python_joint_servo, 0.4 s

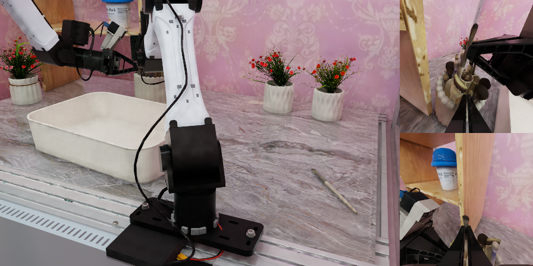R joints 38 124 75 49 1 0, 494 68 199, 80 60 -1, 60 -80 1, 6. L joints -8 119 61 42 55 -4, 468 96 132, 42 -89 -16, -84 -45 30, 4. Camera -438 -509 378, 84 38 -39, 41 -91 0
right.servo_j([0.655, 2.159, 1.316, 0.859, 0.013, -0.007])
right.gripper.move(0.006)
left.servo_j([-0.145, 2.081, 1.069, 0.732, 0.962, -0.069])
left.gripper.move(0.004)

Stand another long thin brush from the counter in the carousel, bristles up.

right.servo_j([0.657, 2.198, 1.303, 0.892, 0.032, 0.007])
right.gripper.move(0.000)
left.servo_j([-0.146, 2.097, 1.063, 0.705, 0.960, -0.072])
left.gripper.move(0.005)
